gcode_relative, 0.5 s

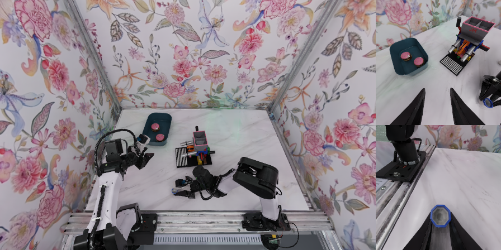R 135 121 28, -9 89 -45, 99 12 4, 29. L 271 256 186, 64 -52 -57, -63 -78 0, 47. Camera -124 71 882, 63 -1 -77, 0 -100 1

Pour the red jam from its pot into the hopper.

T1 G91 G1 X-0.4 Y-0.7 Z-0.4 A-0.1 B0.2 C0.0 S0.0
